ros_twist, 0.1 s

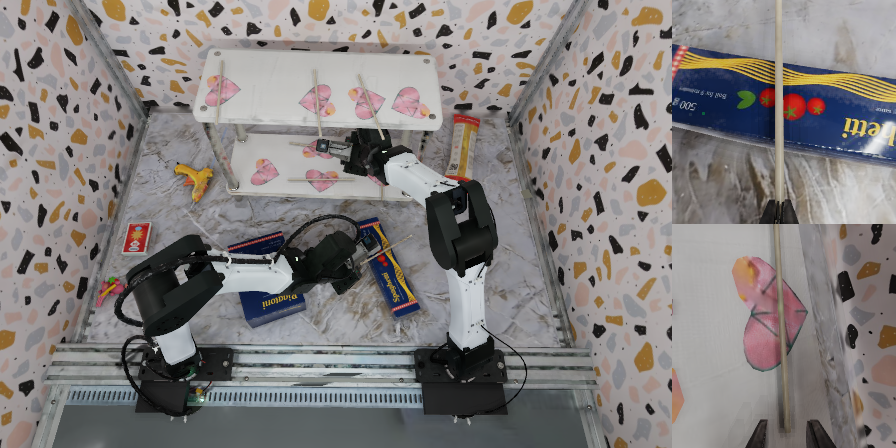R 527 -51 109, 63 38 -68, 77 -20 61, 23. L 223 -74 51, 35 -57 -75, -85 -52 0, 4. Camera -125 -13 946, 46 -1 -89, 0 -100 1

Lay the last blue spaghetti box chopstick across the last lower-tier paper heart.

right_twist: {linear: {x: 0.000, y: 0.000, z: 0.000}, angular: {x: 0.00, y: 0.00, z: 0.00}}
right_gripper: {position: 0.024}
left_twist: {linear: {x: -0.004, y: 0.000, z: 0.004}, angular: {x: 0.00, y: 0.00, z: 0.00}}
left_gripper: {position: 0.000}
